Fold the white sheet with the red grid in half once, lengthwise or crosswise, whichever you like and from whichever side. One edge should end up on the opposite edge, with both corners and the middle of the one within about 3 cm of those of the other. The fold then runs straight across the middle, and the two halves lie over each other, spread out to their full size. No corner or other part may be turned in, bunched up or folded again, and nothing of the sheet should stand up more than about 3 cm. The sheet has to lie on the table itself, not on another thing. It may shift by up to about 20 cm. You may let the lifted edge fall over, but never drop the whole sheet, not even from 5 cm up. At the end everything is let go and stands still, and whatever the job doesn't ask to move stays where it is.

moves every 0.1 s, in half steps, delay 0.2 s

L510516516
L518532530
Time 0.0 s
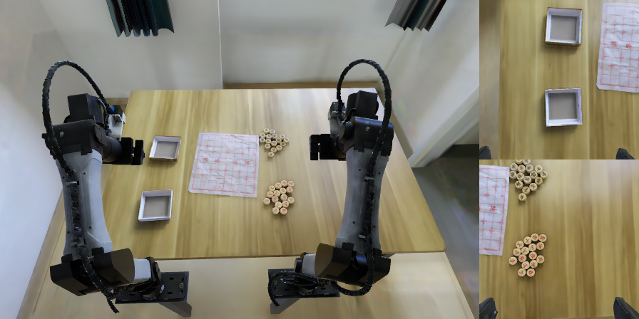C556 R564657365501587548600498501093 L424659361499589546600500500093

L533562555497500500489
L543576576500500500489
L548592599501498501485
L551598610504496501490
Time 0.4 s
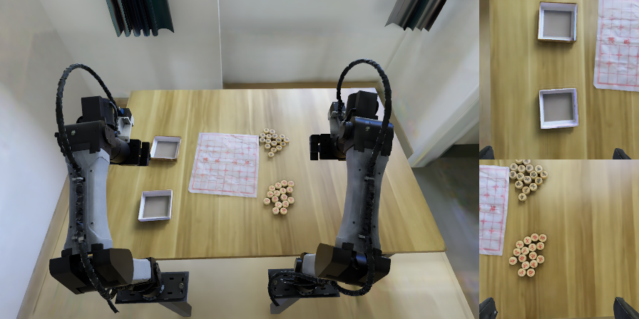C556 R564657365501587548600498501093 L430668365502591542600499497083

L550600617507494501486
L551598619510494501490
L551600619511494500486
L553602617511496500490
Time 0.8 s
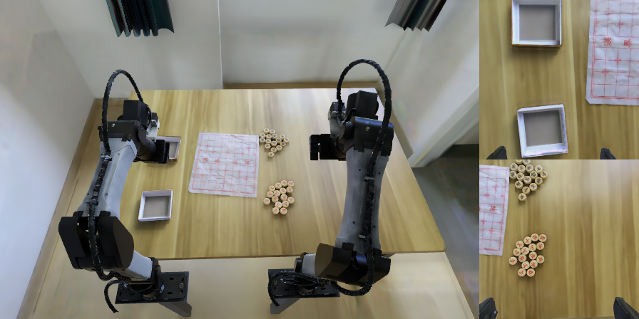C556 R564657365501587548600498501093 L439687379502593537600500494065

L551606613508496500486
L551610610508496500491
L545602599508496500495
L541588592511496500500
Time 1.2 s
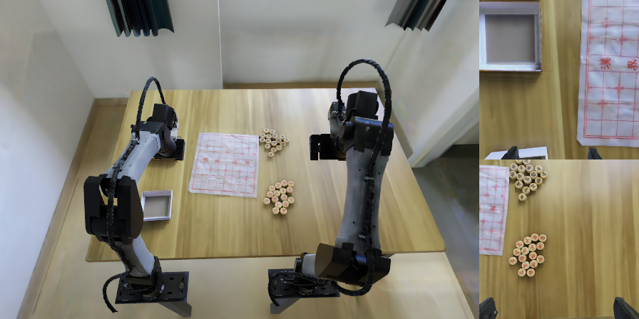C556 R564657365501587548600498501093 L448708394503594535600500493048

L533562581513496499500
L527546575514496500500
L520528559514498500500
L514520545511498500500
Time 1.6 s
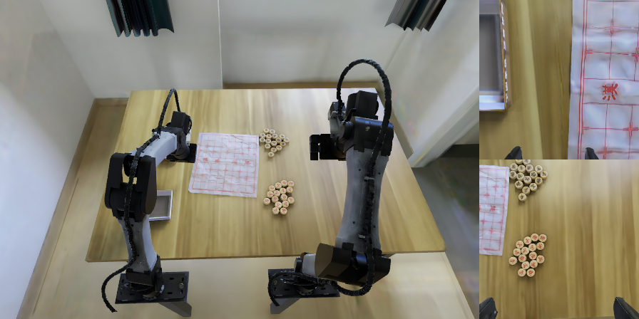C556 R564657365501587548600498501093 L454724403503594534600500493048

L509506531508498500500
L507498524508496500500
L506494520506498500500
L504494518506498500500
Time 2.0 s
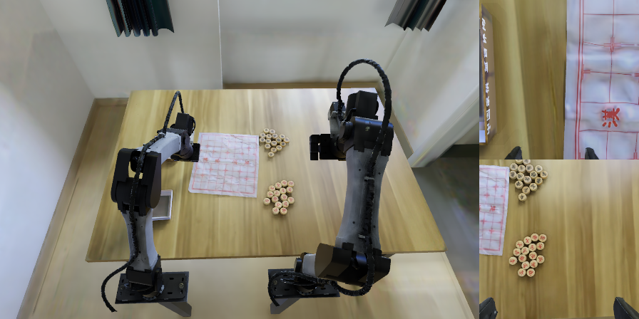C556 R564657365501587548600498501093 L455727406503593536600499493048

L504496516
L504496516
L504498513
L503500508
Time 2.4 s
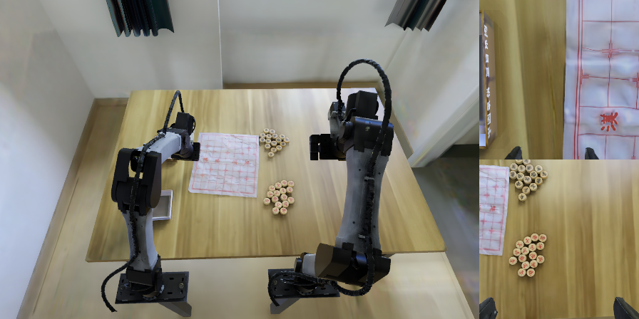C556 R564657365501587548600498501093 L455727408503593538600499494048

hold
hold
hold
hold
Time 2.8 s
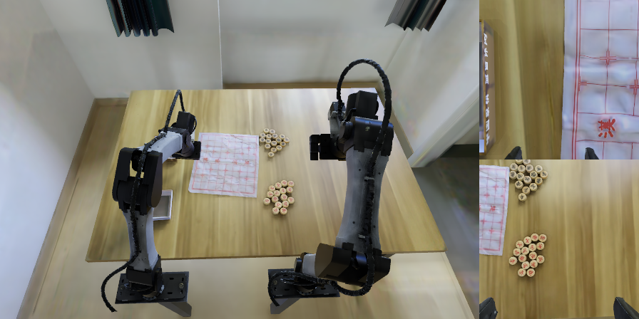C556 R564657365501587548600498501093 L456727409503592538600500494048

hold
L508518491500504500500
L518538484500506500500
L518550482499506501500
L513558479496506501500
L503546486
L496532490
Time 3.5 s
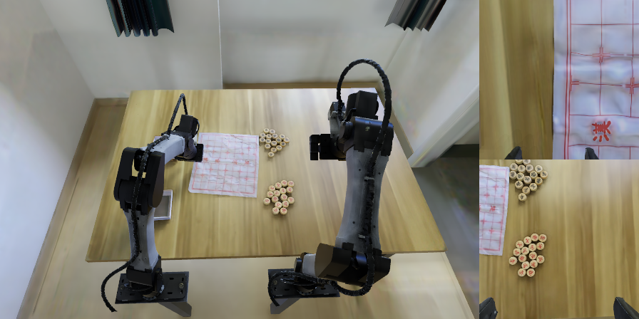C556 R564657365501587548600498501093 L459731408504592539600500492048

L497518492
L496514490
L496514487
L496516484
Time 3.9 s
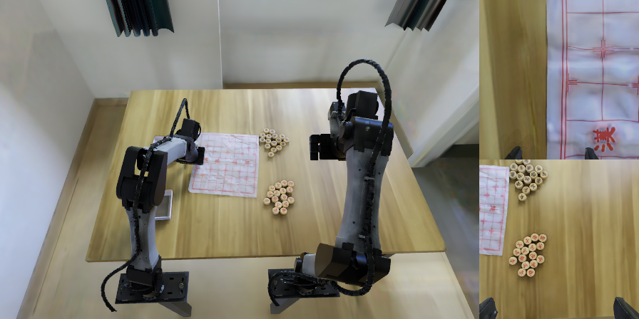C556 R564657365501587548600498501093 L459733408504592540600500491048

L496516484
L494516483
L494512486
L497508492
